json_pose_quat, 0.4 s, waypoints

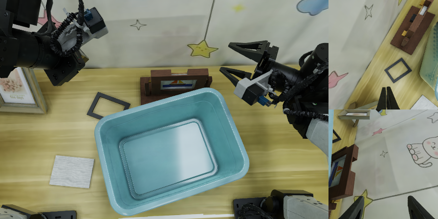R 342 -185 232, 50 86 -10, 42 -14 89, 62. L 343 139 257, 37 -37 -85, -86 -49 -16, 2. Camera 59 -5 726, 32 -5 -95, -6 -100 3
{"right": {"position": [0.342, -0.185, 0.232], "rotation": [0.026, 0.350, 0.654, 0.670], "gripper": 0.062}, "left": {"position": [0.343, 0.139, 0.257], "rotation": [0.064, 0.822, -0.500, 0.265], "gripper": 0.002}}

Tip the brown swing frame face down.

{"right": {"position": [0.390, -0.217, 0.143], "rotation": [0.135, 0.131, 0.697, 0.692]}, "left": {"position": [0.391, -0.009, 0.187], "rotation": [0.067, 0.684, -0.680, 0.257], "gripper": 0.003}}
